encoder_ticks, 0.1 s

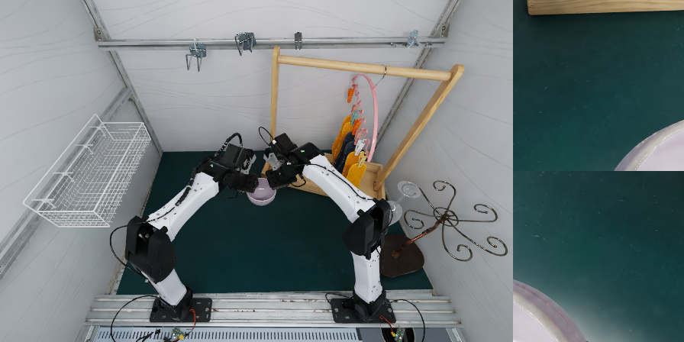R joints 36 117 122 -71 -7 12, 375 -11 210, 26 33 -91, 45 -87 -19, 8. L joints -29 97 89 -46 7 -10, 381 71 211, 47 -39 -79, -41 -89 20, 50. Camera -130 40 866, 66 1 -75, 0 -100 -1
2452,3381,3432,1243,1969,2181,8,1717,3151,3064,1529,2125,1934,50

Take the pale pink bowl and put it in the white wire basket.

2453,3380,3434,1246,1969,2181,1,1718,3151,3044,1541,2123,1933,50
